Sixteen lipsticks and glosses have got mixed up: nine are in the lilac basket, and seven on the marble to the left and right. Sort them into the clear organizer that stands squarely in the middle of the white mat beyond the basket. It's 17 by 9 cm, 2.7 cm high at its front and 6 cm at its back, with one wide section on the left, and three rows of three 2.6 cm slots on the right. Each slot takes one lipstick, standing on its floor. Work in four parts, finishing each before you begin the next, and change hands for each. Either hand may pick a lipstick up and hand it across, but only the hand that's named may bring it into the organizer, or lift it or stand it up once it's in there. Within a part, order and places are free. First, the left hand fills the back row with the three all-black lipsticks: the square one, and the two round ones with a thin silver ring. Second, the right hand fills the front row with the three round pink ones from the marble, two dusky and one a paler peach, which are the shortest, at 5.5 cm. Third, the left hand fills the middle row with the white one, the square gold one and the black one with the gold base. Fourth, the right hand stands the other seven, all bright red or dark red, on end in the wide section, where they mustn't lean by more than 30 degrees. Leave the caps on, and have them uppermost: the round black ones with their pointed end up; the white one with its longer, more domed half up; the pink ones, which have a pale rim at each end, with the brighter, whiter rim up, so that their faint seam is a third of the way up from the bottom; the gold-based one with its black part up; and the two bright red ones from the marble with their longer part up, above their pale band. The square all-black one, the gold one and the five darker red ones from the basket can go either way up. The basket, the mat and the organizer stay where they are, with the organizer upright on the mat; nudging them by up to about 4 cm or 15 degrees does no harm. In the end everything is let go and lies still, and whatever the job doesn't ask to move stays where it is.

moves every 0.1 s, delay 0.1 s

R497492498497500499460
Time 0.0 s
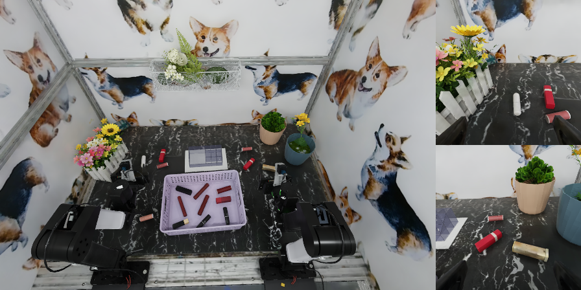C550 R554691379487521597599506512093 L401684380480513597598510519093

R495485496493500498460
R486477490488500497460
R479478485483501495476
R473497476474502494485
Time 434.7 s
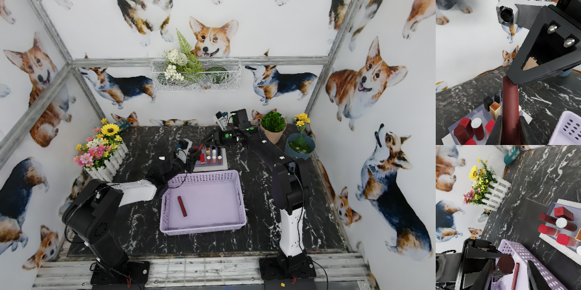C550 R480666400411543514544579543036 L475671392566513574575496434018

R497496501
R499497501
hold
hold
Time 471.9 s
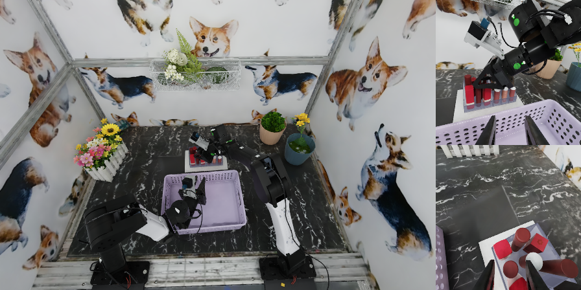C550 R469695406425561525530498595033 L477680364530499595594487470031

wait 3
R501499500
R502497501499501500500
R502494501
R501491500
R501485500
R501478500
R504466499500503500500
R508456497500505499500
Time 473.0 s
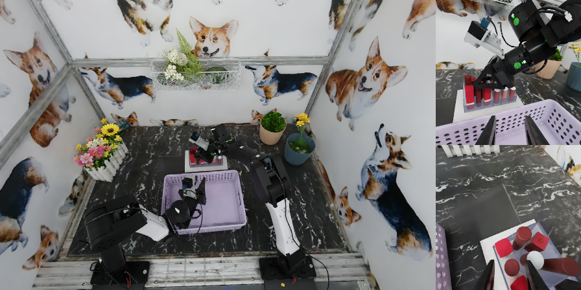C550 R469695406425562524530500595033 L477680364530499595594487470031

R524448490498512497500
R538438485498519495500
R546441482498522495500
R550455481497523494500
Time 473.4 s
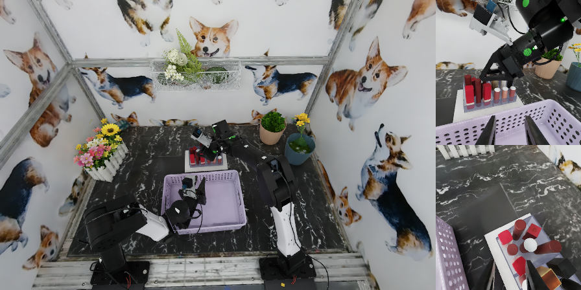C550 R475685403430566529539501592033 L477680364530499595594487470031

R547475483495521494500
R547489482493521493500
R548492481493521493500
R547488481495520494500
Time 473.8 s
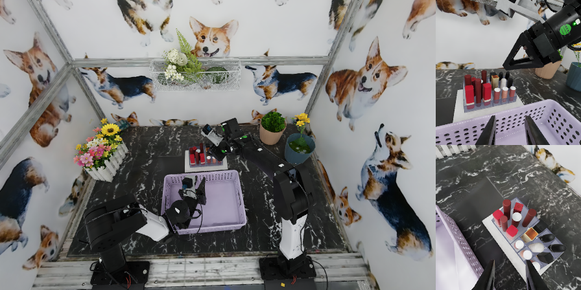C550 R488679397441571538555501583033 L477680364530499595594487470031

R542482483497518495500
R536481486499516496500
R531484487499514497500
R527488488499512497500
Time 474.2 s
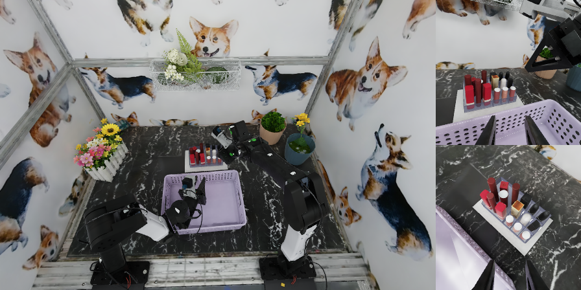C550 R499677393451576543568501574033 L477680364530499595594487470031

R521489491499509498500
R518487493500508499500
R515486493500507499500
R515485492500507499500
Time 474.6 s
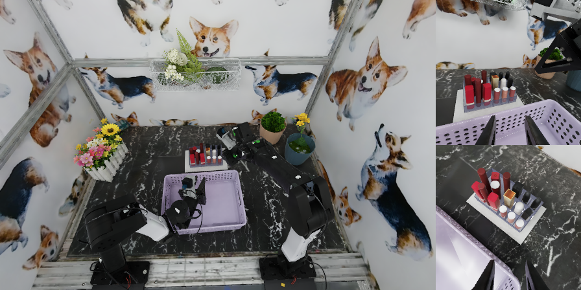C550 R504677391456578545573501569033 L477680364530499595594487470031

R515484492501507499500
R515485492501507499500
R516486492501507499500
R513486494501505499500
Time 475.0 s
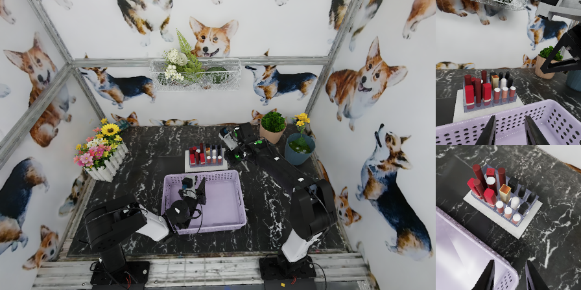C550 R507677390459579546575501566033 L477680364530499595594487470031

R510487495501504500500
R508487496501503500500
R507487496501503500500
R506487496502503501500
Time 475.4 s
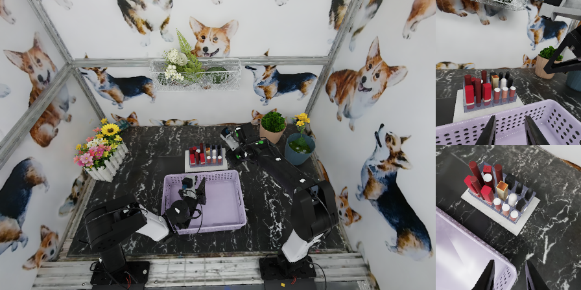C550 R508677389461580546576500565033 L477680364530499595594487470031

R505486497502503501500
R504487498502502501500
R503492499
R502497500
